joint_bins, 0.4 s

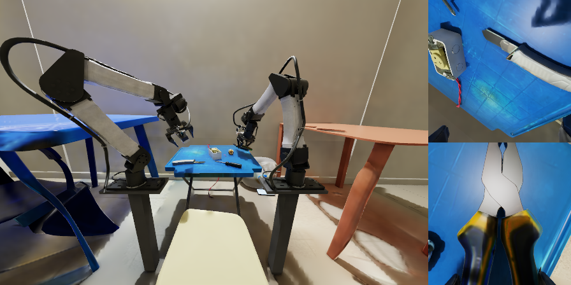R joints 14 104 65 -28 -4 -9, 391 -198 55, 37 17 -91, 41 -91 -1, 59. L joints -37 58 46 -49 0 116, 202 161 147, 39 -28 -88, -37 82 -43, 88. Camera -417 2 301, 97 0 -26, 0 -100 0

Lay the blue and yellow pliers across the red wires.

141 157 167 112 109 90 51 128 128 128 128 128 128 244
